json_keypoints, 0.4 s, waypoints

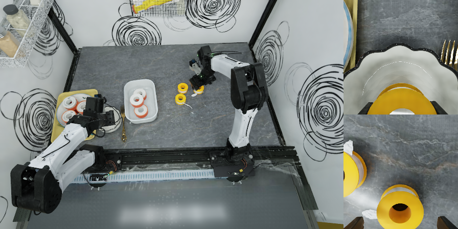R 395 -193 52, 21 12 -97, 49 -87 0, 81. L 210 286 53, 53 6 -85, 12 -99 0, 57. Camera -191 -21 841, 46 -2 -89, -4 -100 0
{"right": {"points": [369.9, -207.3, 168.3, 370.0, -148.9, 52.0, 419.8, -236.5, 51.7]}, "left": {"points": [146.8, 278.9, 154.9, 215.0, 248.0, 53.5, 205.5, 324.7, 53.1]}}

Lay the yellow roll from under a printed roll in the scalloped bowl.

{"right": {"points": [369.6, -207.7, 168.3, 369.9, -149.3, 52.1, 419.4, -236.3, 51.7]}, "left": {"points": [148.0, 278.6, 157.0, 215.0, 267.5, 56.4, 210.5, 303.9, 56.1]}}
